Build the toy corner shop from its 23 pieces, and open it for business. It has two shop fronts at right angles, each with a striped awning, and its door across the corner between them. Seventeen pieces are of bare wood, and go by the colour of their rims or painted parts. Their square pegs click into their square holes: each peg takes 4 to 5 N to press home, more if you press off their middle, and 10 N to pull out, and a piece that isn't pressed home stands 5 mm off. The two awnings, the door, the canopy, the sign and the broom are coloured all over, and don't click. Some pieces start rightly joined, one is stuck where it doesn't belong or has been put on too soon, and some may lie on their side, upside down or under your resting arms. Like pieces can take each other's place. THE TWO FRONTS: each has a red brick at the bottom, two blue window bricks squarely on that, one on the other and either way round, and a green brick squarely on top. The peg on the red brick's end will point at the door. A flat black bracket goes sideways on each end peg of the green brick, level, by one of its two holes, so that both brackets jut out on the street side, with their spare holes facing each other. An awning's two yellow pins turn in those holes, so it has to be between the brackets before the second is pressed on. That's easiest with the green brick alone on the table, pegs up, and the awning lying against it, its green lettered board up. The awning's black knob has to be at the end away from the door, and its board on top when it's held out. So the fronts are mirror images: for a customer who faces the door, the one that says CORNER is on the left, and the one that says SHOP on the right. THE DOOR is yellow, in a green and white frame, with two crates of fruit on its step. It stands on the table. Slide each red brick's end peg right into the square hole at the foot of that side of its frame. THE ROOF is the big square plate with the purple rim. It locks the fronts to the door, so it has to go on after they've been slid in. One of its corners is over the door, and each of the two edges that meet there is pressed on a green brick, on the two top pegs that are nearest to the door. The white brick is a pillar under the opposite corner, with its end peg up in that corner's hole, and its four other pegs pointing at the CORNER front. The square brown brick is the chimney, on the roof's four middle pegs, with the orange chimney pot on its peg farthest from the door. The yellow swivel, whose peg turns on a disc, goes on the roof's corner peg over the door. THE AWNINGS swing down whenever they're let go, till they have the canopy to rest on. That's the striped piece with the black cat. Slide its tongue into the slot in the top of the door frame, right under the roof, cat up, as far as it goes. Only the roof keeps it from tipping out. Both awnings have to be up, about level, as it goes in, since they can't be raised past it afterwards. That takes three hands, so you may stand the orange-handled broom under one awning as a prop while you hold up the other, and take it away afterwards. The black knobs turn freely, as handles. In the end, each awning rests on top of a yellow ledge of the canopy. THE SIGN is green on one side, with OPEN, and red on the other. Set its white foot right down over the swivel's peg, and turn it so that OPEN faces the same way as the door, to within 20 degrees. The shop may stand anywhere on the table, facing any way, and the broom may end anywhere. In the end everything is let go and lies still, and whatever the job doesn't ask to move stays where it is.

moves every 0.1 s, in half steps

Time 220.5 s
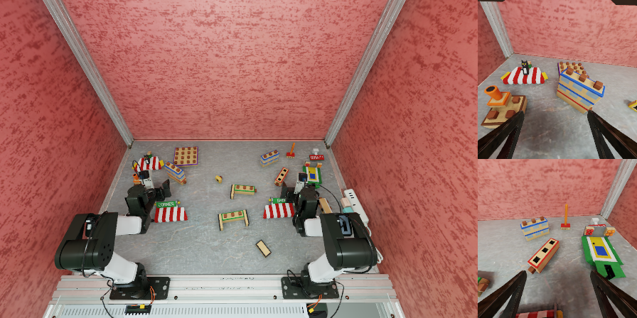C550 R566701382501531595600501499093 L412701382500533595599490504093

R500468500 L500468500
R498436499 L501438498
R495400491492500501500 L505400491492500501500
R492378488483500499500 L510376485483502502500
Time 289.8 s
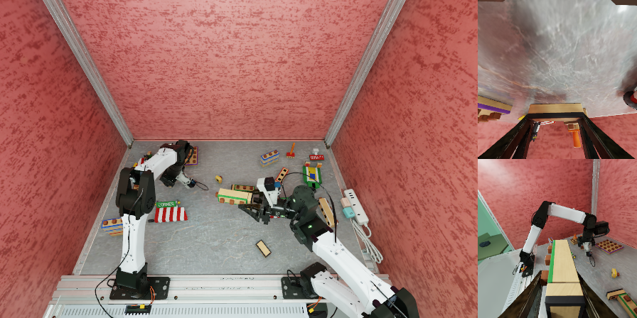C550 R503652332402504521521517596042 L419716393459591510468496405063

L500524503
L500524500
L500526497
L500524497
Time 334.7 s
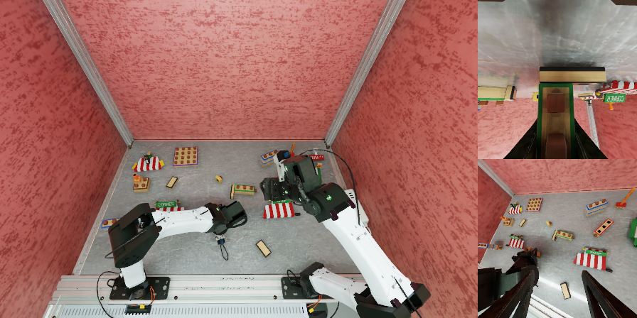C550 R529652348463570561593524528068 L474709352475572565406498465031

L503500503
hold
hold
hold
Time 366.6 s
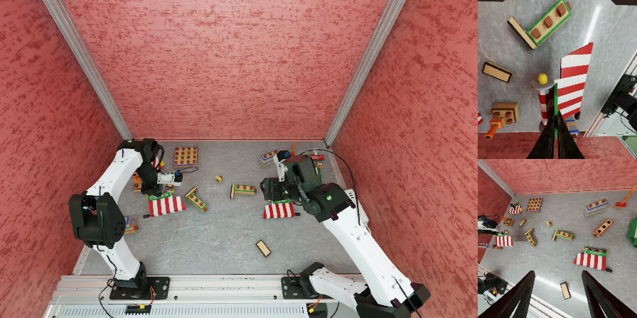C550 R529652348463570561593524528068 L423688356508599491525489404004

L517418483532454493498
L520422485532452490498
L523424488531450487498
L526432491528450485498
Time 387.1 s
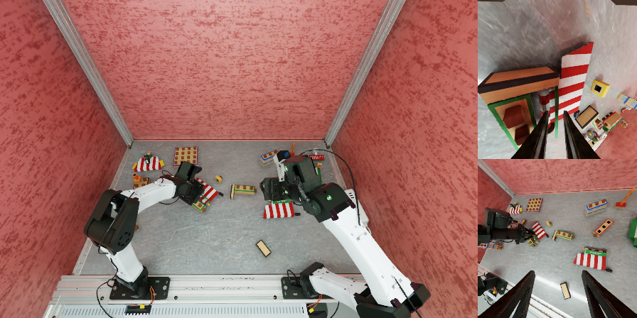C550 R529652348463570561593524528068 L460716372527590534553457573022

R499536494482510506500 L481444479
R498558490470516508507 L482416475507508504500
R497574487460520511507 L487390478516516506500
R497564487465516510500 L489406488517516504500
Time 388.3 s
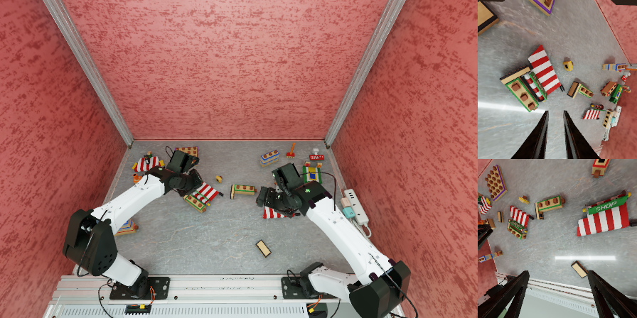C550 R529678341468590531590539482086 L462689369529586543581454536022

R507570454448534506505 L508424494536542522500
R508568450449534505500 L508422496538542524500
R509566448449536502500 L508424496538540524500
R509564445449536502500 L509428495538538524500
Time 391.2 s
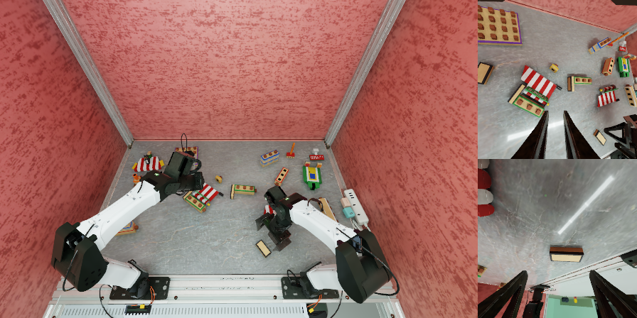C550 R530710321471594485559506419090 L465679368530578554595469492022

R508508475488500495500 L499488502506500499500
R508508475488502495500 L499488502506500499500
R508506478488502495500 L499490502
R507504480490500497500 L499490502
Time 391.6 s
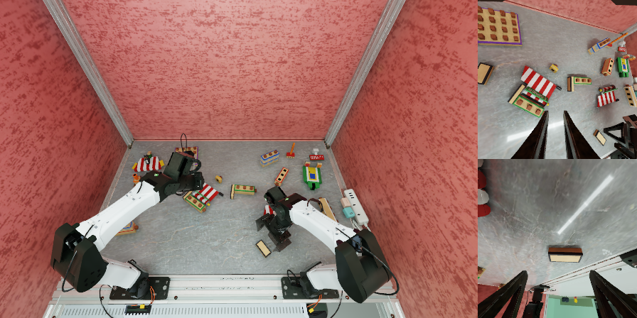C550 R530711320471595485559505419090 L465679368531578555595469492022

R507504480490500497500 L499490502
R507504480490500497500 L499490502
R507504480490500497500 L499492502
R505504481490500497500 L499496502
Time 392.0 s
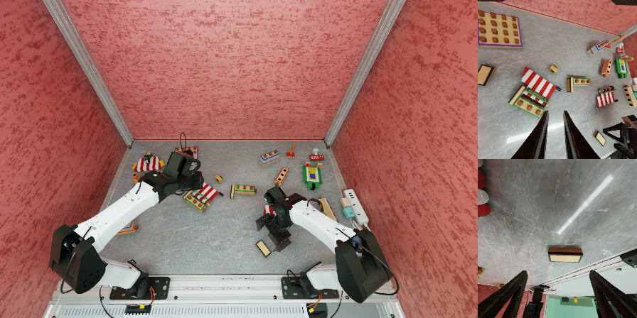C550 R530711320471594485559505419090 L465678368531577556595469491022

R507504480490500497500
R505504481490500497500
R507502482491500498500
R507502482491500498500
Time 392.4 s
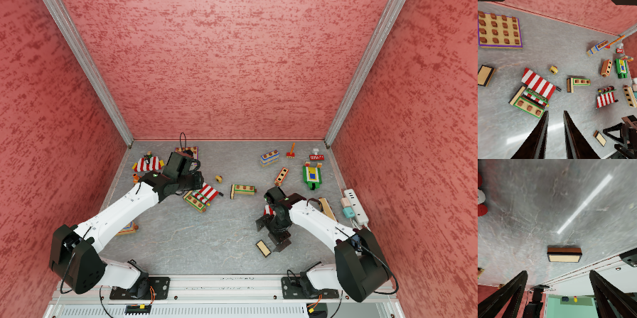C550 R530711320471594484559504419090 L465678368531577556595469491022

R506502484493500496500
R506502484493500496500
R506502484493500496500
R507502485493500496500
R507502485493500496500
R507502485493500496500
R507502485493500496500
R507502485493500496500
R506502487494500498500
R503502490
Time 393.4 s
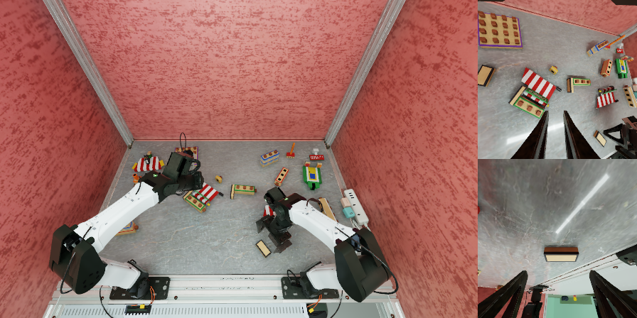C550 R531711318472594482559502419090 L465678368531577556595469491022

R502502494
R501500496
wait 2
R498516493
R495530491
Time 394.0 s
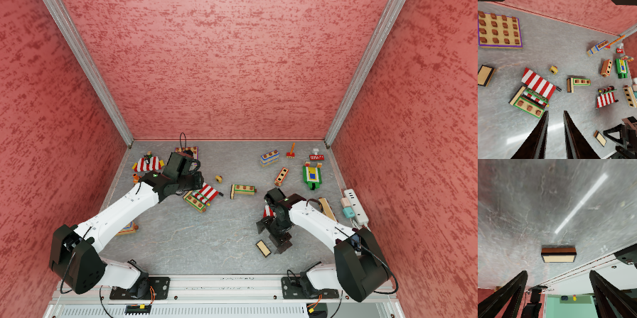C550 R531712317473594480559500419090 L465678368531577556595469491022

R492528494
R486526501
R484522510506502505500
R486522507505502504500
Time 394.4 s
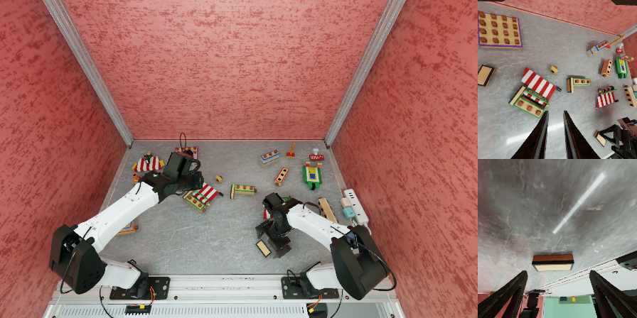C550 R531717315474594478559498419090 L465678368531577556595469491022

R488520508
R485516508505500504500
R485516508505500504500
R486516507505500504500
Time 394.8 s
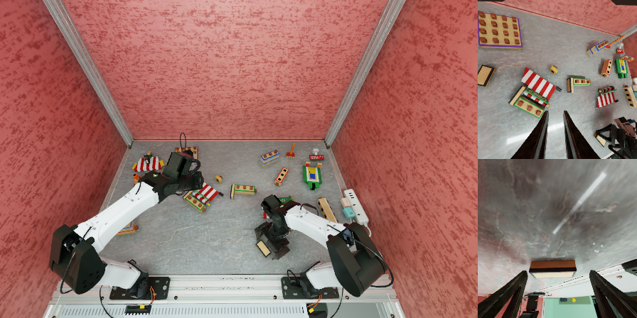C550 R530720314474594478559498419090 L465678368531577556595469491022

R488518505505502504500
R489514507505502504500
R490508509506502502500
R491502511
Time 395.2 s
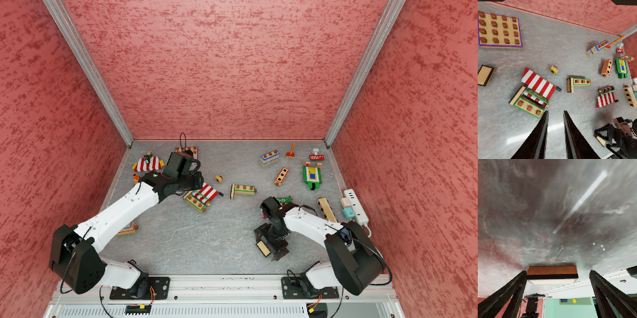C550 R529722314473594479559498419090 L465678368531577556595469491022

R491502511
R494500511
R495500509
R495500509
R495500509
R495500509
R495500509
R495500509
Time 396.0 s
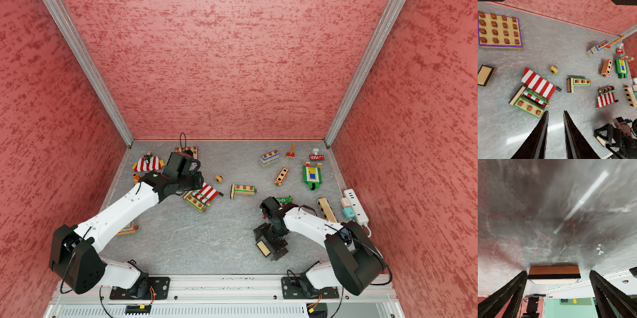C550 R529722314473594479559499419090 L465678368531577556595469491022

R496500507
R498500506
hold
hold
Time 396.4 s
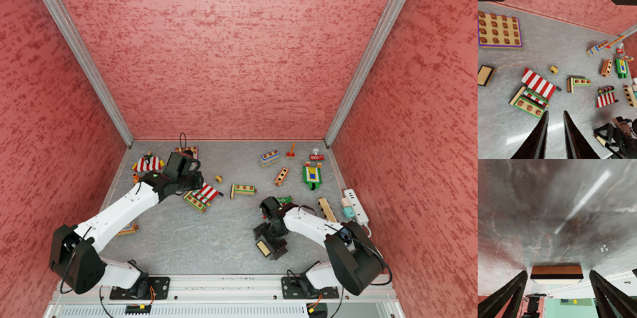C550 R529722315472594480558500419090 L465678368531577556595469491022

hold
R500500503500500500460
R500500500500500500460
R500500500500500500478
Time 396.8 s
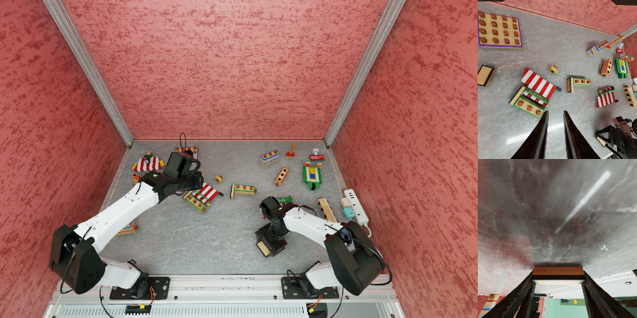C550 R528722315472594481558500419062 L465678368531577556595469491022

R502500501500500500488
R502500501500500500488
R500500500500500500488
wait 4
L499510502490494499500
L495520503480488496500
L488532505467478496508
L488540505458472494508
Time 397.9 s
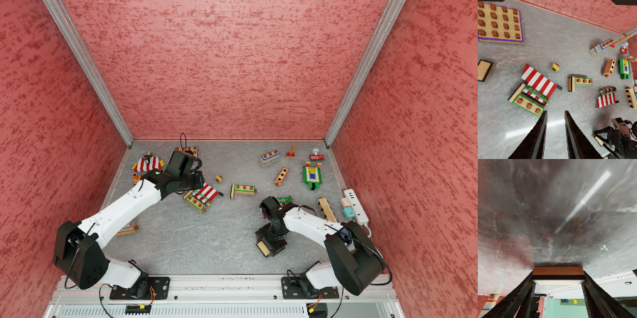C550 R528722315472594481558500419062 L465680368529581552595468498027

L482544503452466492508
L478546495450462492500
L478544489448462493506
L477544486448460493500
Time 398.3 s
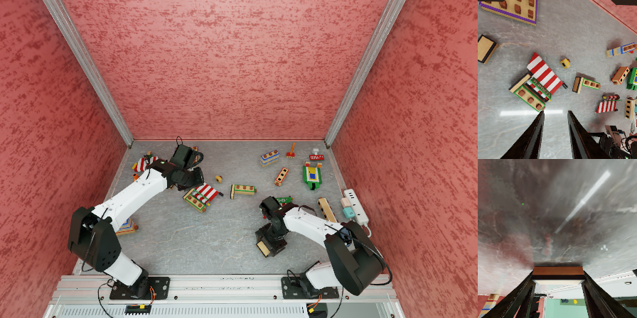C550 R528722315472594481558500419062 L462686370523589539592467520035

L477544484447460495505
L477544481447458495500
L477542478447456498505
L476540475447456498500
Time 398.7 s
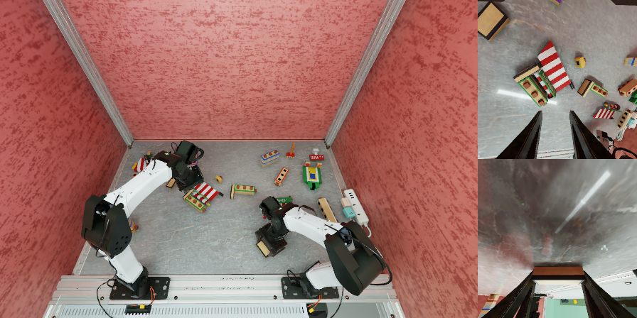C550 R528722315472594481558500419062 L459691370519595524586472543041

L475538474449456499500
L473538473448454501500
L473540470446454502500
L474540465446454502500
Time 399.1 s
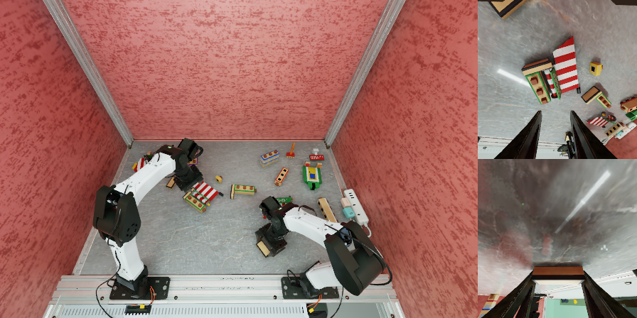C550 R528722315472594481558500419062 L456696370516598509575482564042

L478544464451458503500
L484540463458464504500
L488536467463470503500
L492530472472478503500
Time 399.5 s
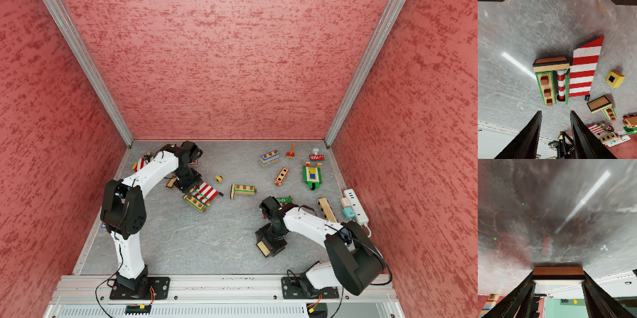C550 R528722315472594481558500419062 L455702367515599496565493576042

L494526476477484502500
L494524479483490502500
L494528479483492502500
L495534478483492502500
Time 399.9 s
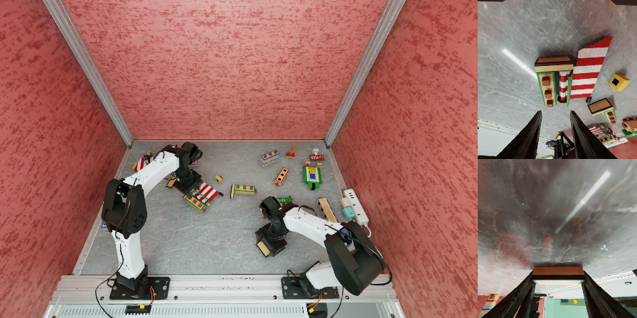C550 R528722315472594481558500419062 L455703367515599495563495578042

L495532481485492503500
L495528481485494503500
L496524483485494503500
L494522482485494503500
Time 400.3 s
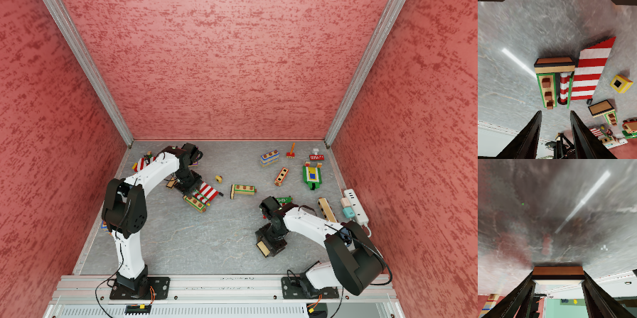C550 R528722315472594481558500419062 L455704367515599495562495578042

L495522481485494503500
L495520481485494503500
L494520479485494503500
L494518479485496503500
L494518479485496503500
L494518479485496503500
L494518479485496503500
L494518479485496503500
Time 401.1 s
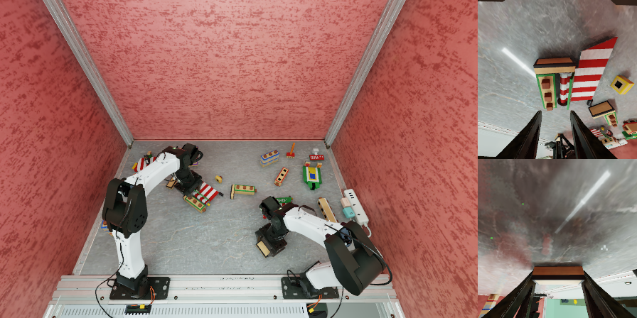C550 R528722315472594481558500419062 L455705367515599494562495579042

L494516479486496501500
L494510482489496501500
L495504488492496501500
L496500492494498501500
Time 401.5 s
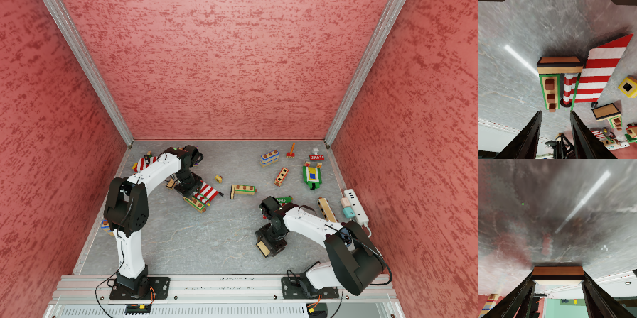C550 R528722315472594481558500419062 L455707365515598491561499579042

L495500493
L495500493
L495500493
L495500493
L494500495
L494500495
L495500496
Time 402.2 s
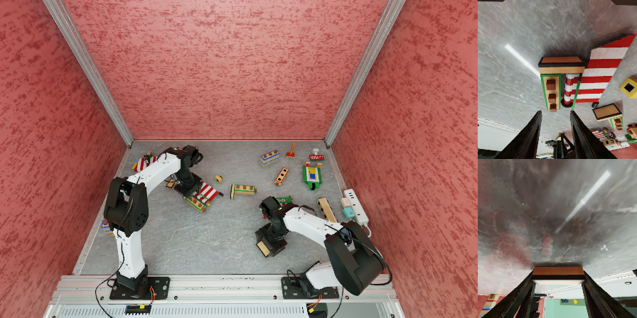C550 R528722315472594481558500419062 L455707365515598490561499579042

L498500496
L498500496
L498500496
L498500496
L498500496
L498500496
L498500496
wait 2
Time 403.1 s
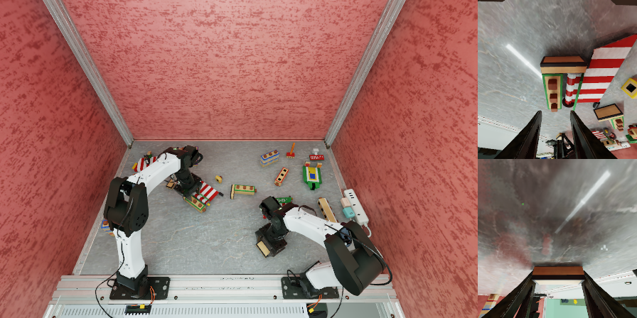C550 R528722315472594481558500419063 L454707364514598489561500579042

hold
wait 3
L500510500
L498518499
L498524496
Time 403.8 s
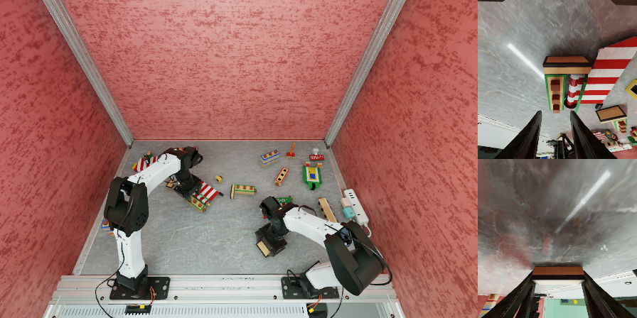C550 R528722315472594481558500419063 L454708363514598487561502580042

L500522500503498500500
L502518507
L504516508506498499500
L504518508506500499500
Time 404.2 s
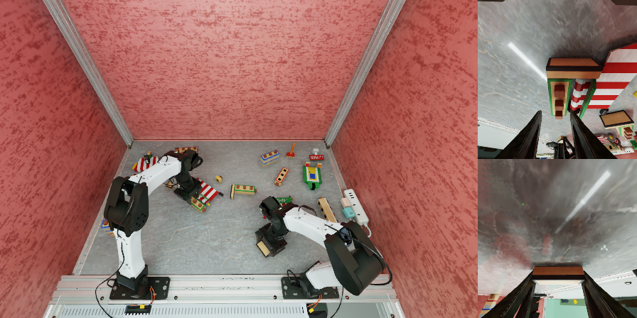C550 R528722315472594481558500419063 L453711362513598487560503580042

L503520505
L503516505
L505512507
L504506508
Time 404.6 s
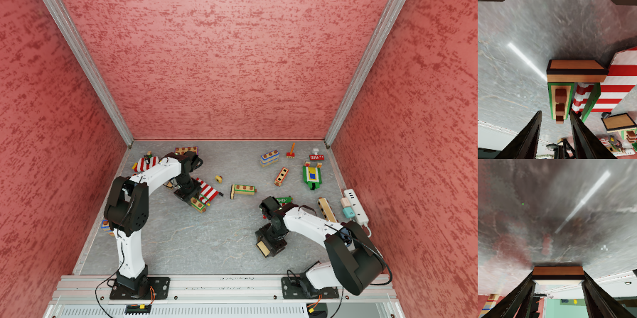C550 R528722315472594481558500419063 L453713362514598487560503580042

L504506508
L503506505
L503506505
L503506505
L503504505
L503504505
L503504505
L503504505
L503504505
L503504505
L503504505
L502504504
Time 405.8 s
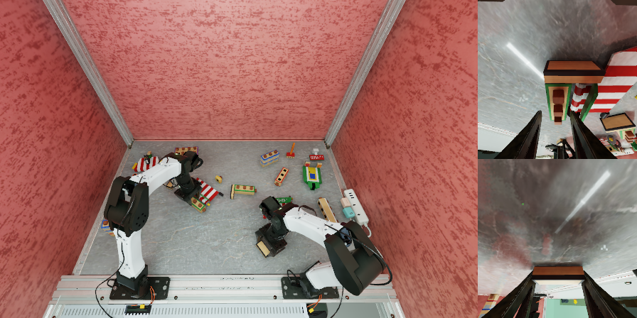C550 R528722315472594481558500419063 L454713363514598488560501580042

L502504501
hold
hold
hold
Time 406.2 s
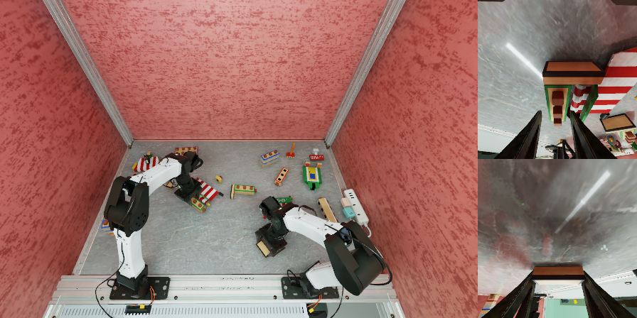C550 R528722315472594481558500419063 L454714363514598488560501580042

hold
L502504501
L503508500
L503512500
L501514498
L503514500
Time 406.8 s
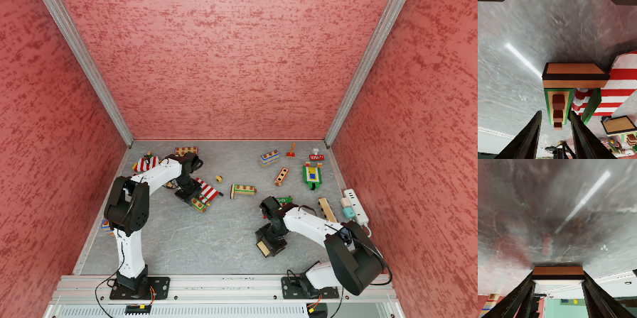C550 R528722315472594481558500419063 L454715363514598488559501580042

L506514499
L506516499
L507516498
L506512499
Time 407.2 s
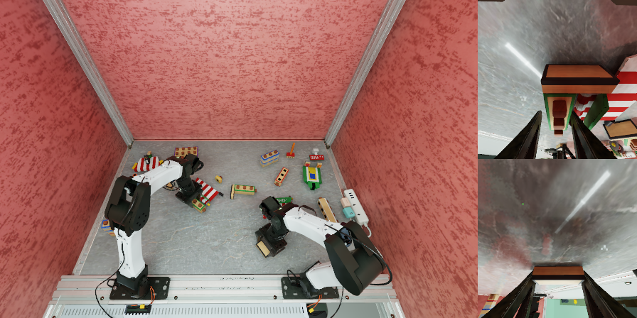C550 R528722315472594481558500419063 L454717362514598488559501581042

L504506501
L503502503
hold
hold
hold
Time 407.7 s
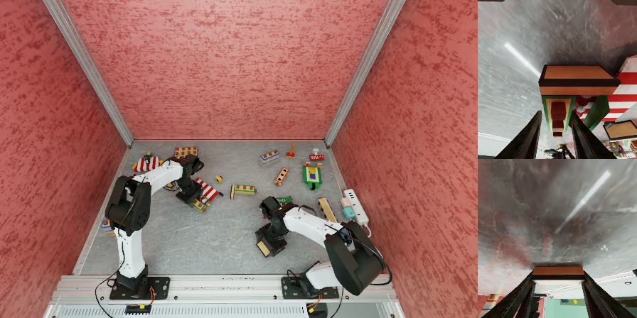C550 R528722315472594481558500419063 L454718362514598489559501581042

L503500500500502500476
L503500500500502500476
L503500500500502500486
L501500498500502500488
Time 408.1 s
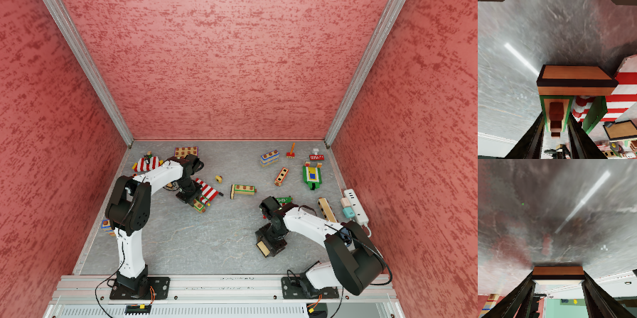C550 R528722315472594481558500419063 L454718363514598489559501581031

L501500498500502500488
L501500498500502500488
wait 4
L501500498500498500490
L501500498500496500490
L501500498500494500490
L501500498500492500490
L501500498500490500490
L501500498500488500490
L503500500500488500490
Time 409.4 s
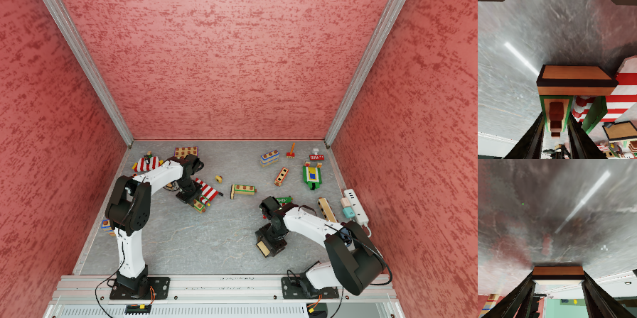C550 R528722315472594481558500419063 L454718362514598489558501582031

L502500501500490500490
L500500500500492500490
L500500500500494500490
L500500500500490500490
L500500500500488500490
